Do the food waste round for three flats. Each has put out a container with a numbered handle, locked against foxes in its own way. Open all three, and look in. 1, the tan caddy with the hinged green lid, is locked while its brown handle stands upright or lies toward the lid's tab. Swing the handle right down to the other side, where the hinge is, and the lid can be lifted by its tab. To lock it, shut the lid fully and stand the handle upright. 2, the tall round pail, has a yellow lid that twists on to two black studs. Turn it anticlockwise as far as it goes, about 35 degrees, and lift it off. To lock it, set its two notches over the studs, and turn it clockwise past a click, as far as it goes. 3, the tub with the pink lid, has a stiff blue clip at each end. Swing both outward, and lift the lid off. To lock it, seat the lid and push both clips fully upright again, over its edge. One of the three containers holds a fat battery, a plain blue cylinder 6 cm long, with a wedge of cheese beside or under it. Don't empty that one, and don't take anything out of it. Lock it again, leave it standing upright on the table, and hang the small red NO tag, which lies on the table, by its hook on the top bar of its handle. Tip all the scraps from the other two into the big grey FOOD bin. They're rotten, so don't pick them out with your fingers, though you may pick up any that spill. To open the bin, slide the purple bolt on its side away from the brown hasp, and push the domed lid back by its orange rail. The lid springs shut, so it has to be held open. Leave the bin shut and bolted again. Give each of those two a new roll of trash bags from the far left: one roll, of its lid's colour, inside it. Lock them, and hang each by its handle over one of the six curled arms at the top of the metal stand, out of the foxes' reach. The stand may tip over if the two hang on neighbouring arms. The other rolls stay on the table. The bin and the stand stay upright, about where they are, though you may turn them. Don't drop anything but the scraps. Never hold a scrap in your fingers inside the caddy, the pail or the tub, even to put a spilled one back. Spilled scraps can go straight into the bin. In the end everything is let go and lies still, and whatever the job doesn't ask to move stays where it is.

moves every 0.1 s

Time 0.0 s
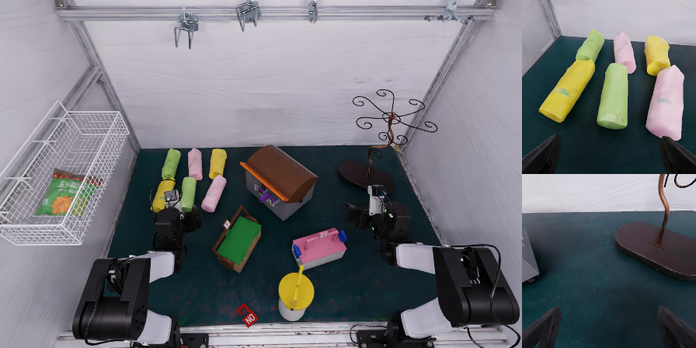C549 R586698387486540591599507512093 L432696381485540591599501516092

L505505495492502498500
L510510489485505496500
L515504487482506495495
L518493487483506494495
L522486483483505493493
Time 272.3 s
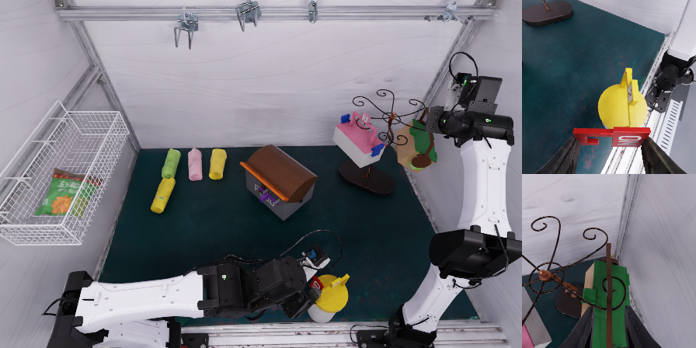C549 R626624407527554580596496471030 L530662307570561536549496413058

R500502502 L526461502520496468490
R500502502 L525462501518496469490
R500502502 L521464499514496472490
R500502501 L517466500511496476490
R500502501 L512467502508496480490
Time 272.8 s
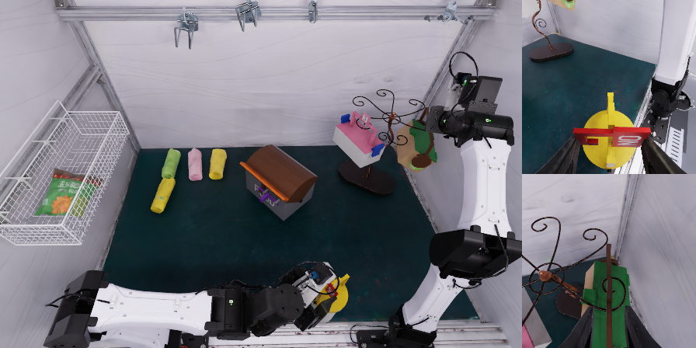C549 R626624407527554580596496471030 L538662304581538544549499413058

R500502501 L507475502506497486490
R500502501 L502480502504498490490
R500502501 L501484501503499493490
L500488500503499495490
L500490500502500496490
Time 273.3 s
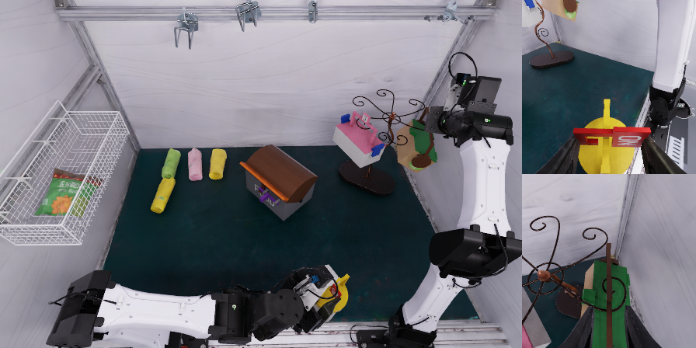C549 R626624408527554580596496471030 L539662304582534546549499413058

L499492499502500497490
L499490500502500497490
L500488500502500496490
L500486501502499496490
L499485501502499495490
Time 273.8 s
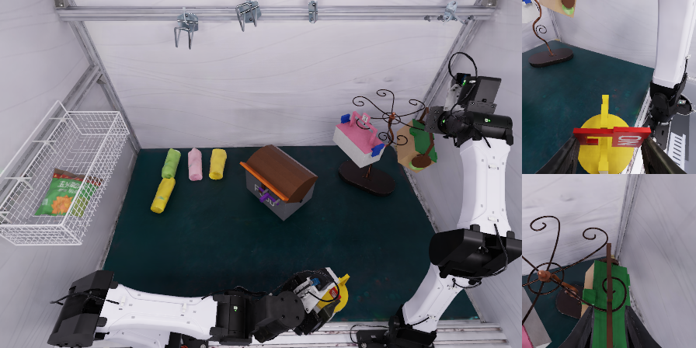C549 R626624408527554580596496471030 L539664303582535546549500413058

L499485501502499495490
L499484502502499495490
L499485502502499495490
L498486502501499496490
L498488501501500497490
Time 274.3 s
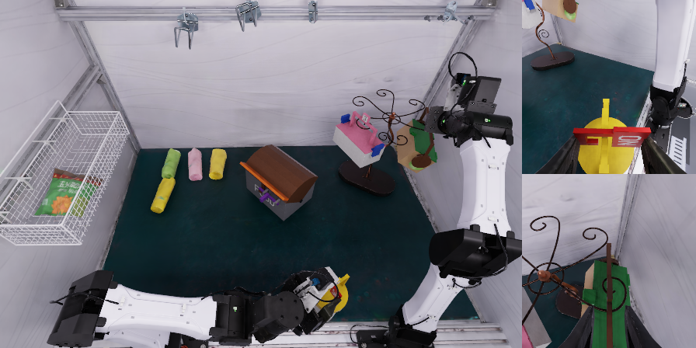C549 R626624408527554580596496471030 L539662304582532547549500413058

L499491500
L500495500
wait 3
L500502500500499500490
L500505501
L500508501500498501490
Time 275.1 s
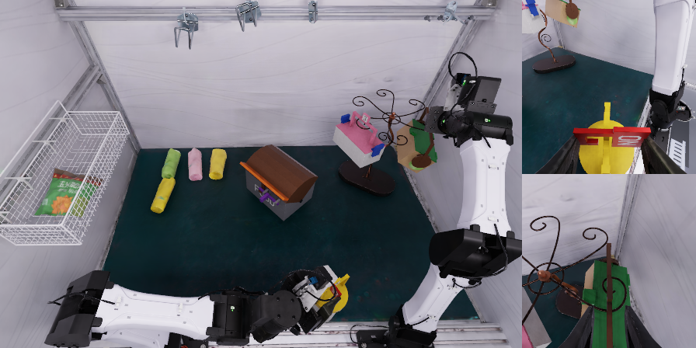C549 R626624408527554580596496471030 L539660304583530547550500413058

L500512500
L500516499500499504490
L500518499499500504490
L500517499499500504490
L500516499499500504490
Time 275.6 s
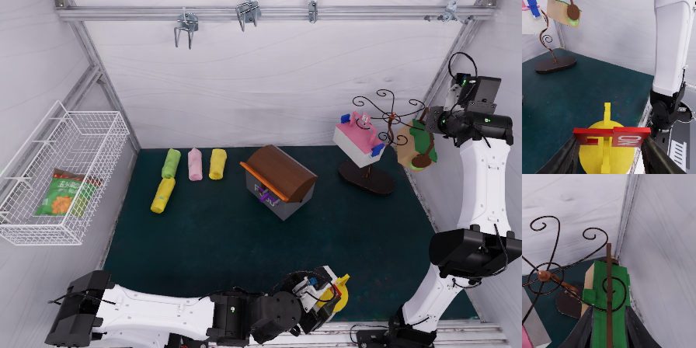C549 R626624408527554580596496471030 L539660304583530548550500413058

L500515499499500504490
L500515499499500504490
L500515499499500504490
L500514499499500504490
L500510499
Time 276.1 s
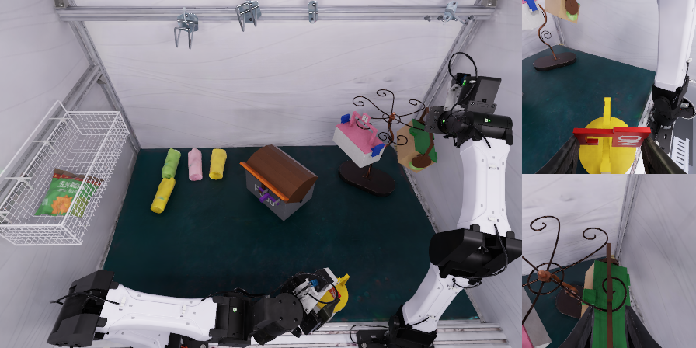C549 R626624408527554580596496471030 L539663304582532548550501413058

L499504500
L499502500
L499502500
hold
hold
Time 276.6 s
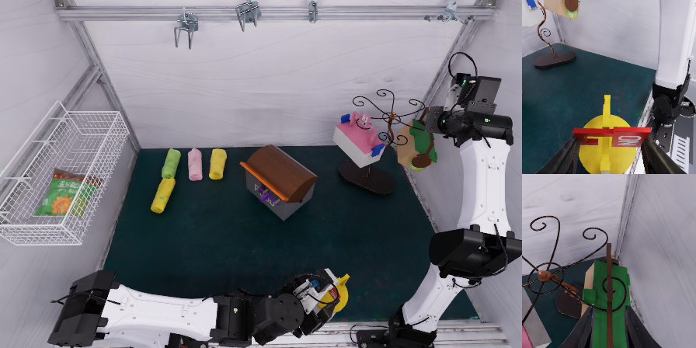C549 R626624408527554580596496471030 L539664304581533548550501414058

hold
hold
hold
hold
R496498486497499501540 L501501500500500498490
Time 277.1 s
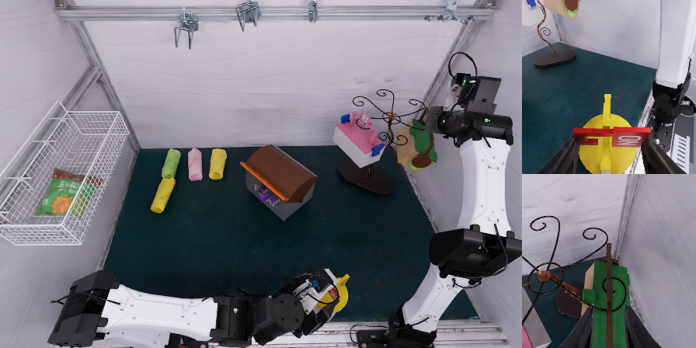C549 R626625408527554580596496471039 L539664304581534548550502414058

R491495471493498502540 L501503500
R489494466492498502524 L502503500500500497490
R490480468497498501511 L503502500501500496490
R492471473502498500509 L504503500501500496490
R494474479504498499500 L503504501505499499490
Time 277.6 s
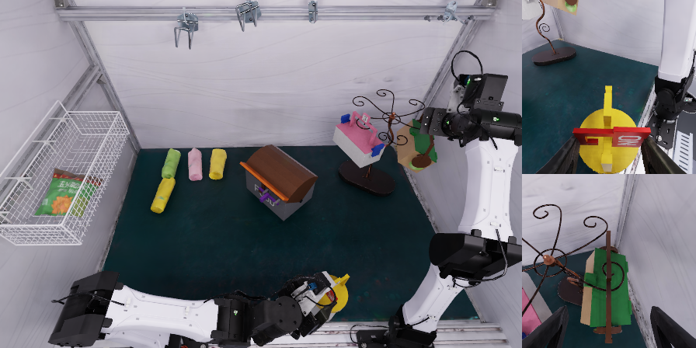C549 R625623402526559576596495471079 L538668304581534548550502414058

R495481484503499499500 L502504502508498501490
R495489488 L502501501515498505490
R496493491 L502499501520498508490
R497495492 L502498501522498510490
R497494492 L502496502522498509490
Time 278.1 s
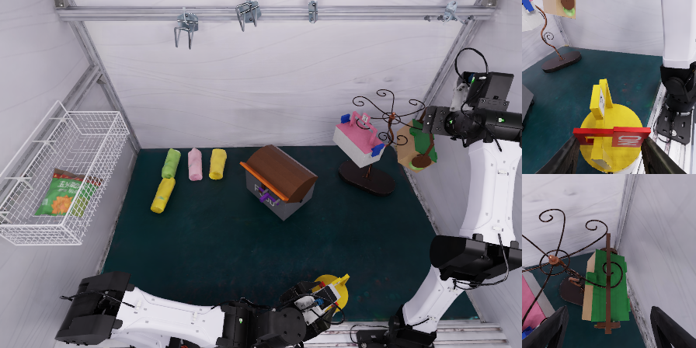C549 R624620399526558577596495471079 L539671302578533553549521415058

R497493493 L502496503521498509490
R498493494 L502495503519499509490
R498493496 L502495504519499509490
R499495498 L502495504519499509490
R500497500 L502496504519498509490
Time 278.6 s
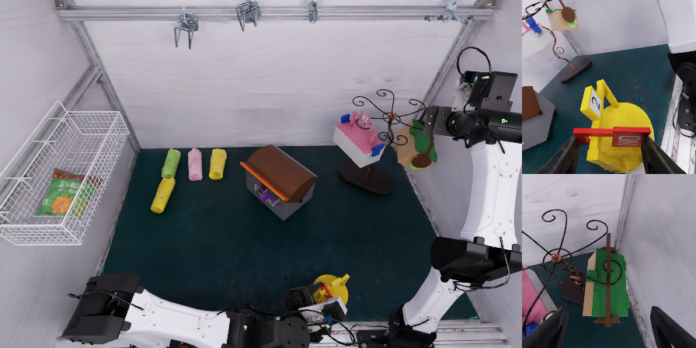C549 R623618398526557578596495472079 L539672302575530560545544422058

L502495504519498508490
L501495504518498507490
L501495503517498507490
L500496503515499506490
L500497502513499505490
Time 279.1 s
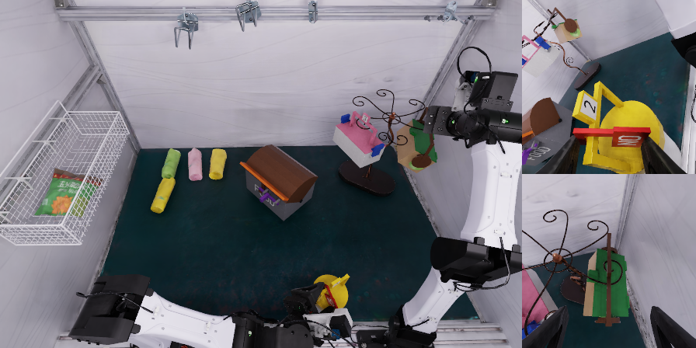C549 R623618397525557578596495472079 L539672302572526564539561431058

L500499502509499503490
L501500500506499502490
L501499500504499501490
L501498501503499500490
L501498501
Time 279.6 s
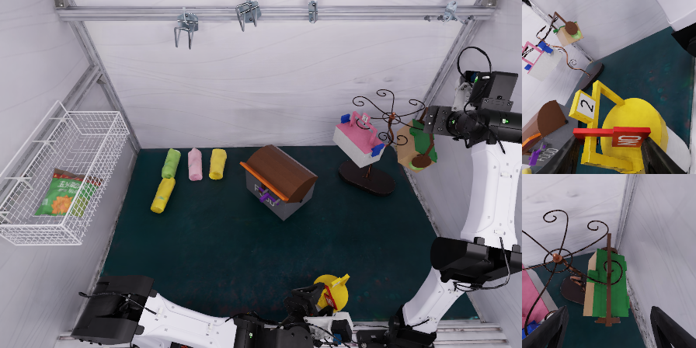C549 R623618397525557578596495472079 L539673303571525566536567436058

L501498500
L501498500501499499523
L501498500501499499523
L501498501501499499516
hold
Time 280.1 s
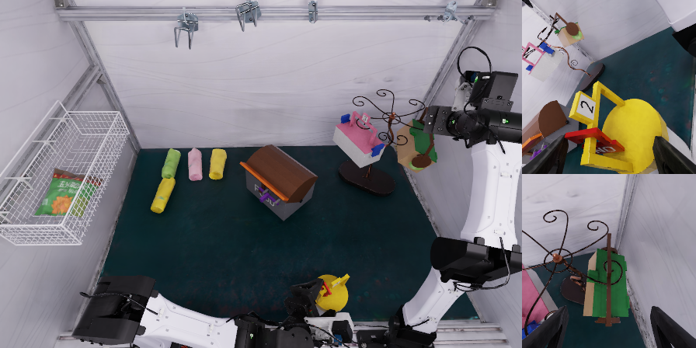C549 R623618397525557578596495472079 L539673303571524566536568436080

hold
hold
L487498495500498502500
L475497489500496505500
L468495488498497505500
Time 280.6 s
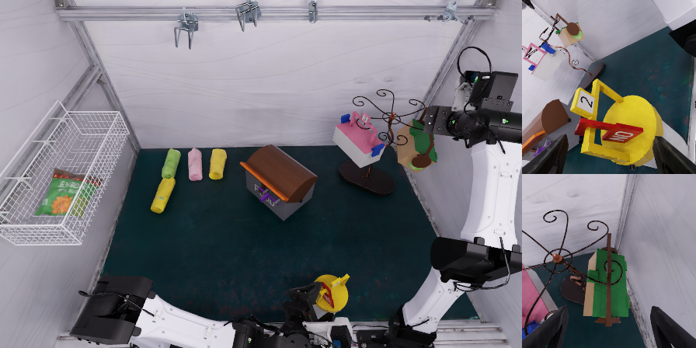C549 R623618397525557578596495472079 L538672301570524567536569437080

L465492493495497503500
L464498513491494503500
L464506527488492504500
L470511527489494505500
L474509533489494505500
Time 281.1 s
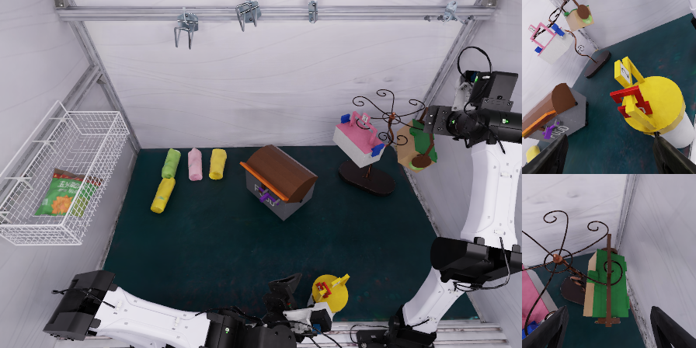C549 R623618398525557578596495472079 L526668305565530570541563434080

L479505533490494503500
L482501533491494502500
L485496534492494500500
L488491535494495499500
L491487534495495498500
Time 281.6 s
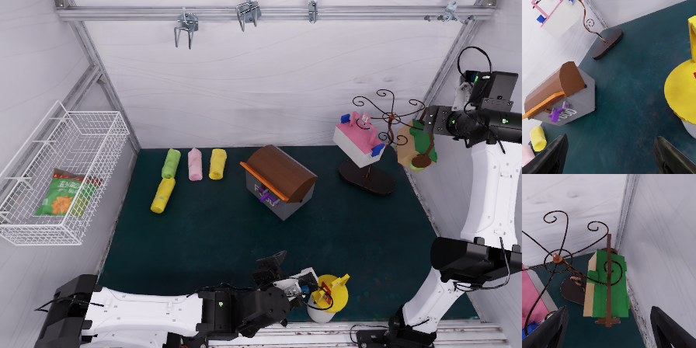C549 R623618398525557578596495472079 L519670321555538575548559435080

L492488530496496498500
L493490524497497499500
L493494521497497500500
L494495517497497500500
L497495511
